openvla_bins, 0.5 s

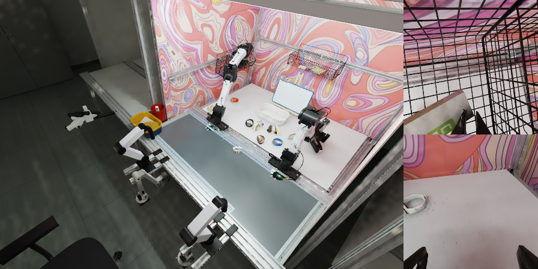R 853 -15 1416, 83 -8 55, 48 61 -63, 87. L 331 -592 1773, -9 22 97, 83 -53 19, 9. Camera 1037, 0 -74 -67

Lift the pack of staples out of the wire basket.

128 128 128 128 128 128 255 127 124 133 138 127 138 0
